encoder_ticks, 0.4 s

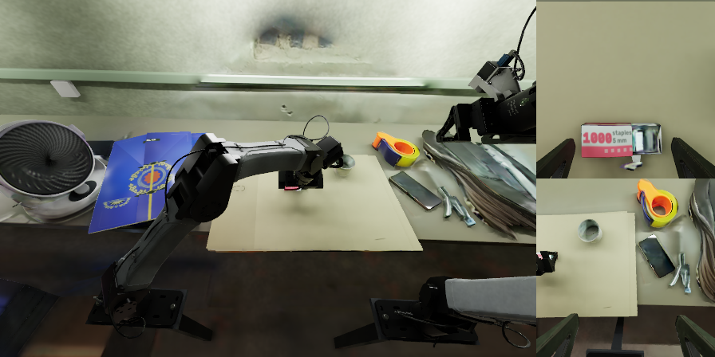R joints -12 77 99 -84 -6 -11, 274 -372 318, 48 1 -88, 0 -100 -1, 92. L joints -53 142 121 -53 -26 -53, 381 -62 44, 50 5 -86, 6 -100 -2, 92. Camera -88 17 582, 66 3 -75, 4 -100 0
1908,2919,3171,1093,1976,1926,92,1442,3661,3423,1451,1757,1450,92

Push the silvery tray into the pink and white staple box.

1908,2919,3171,1093,1976,1926,92,1445,3659,3406,1471,1759,1452,92
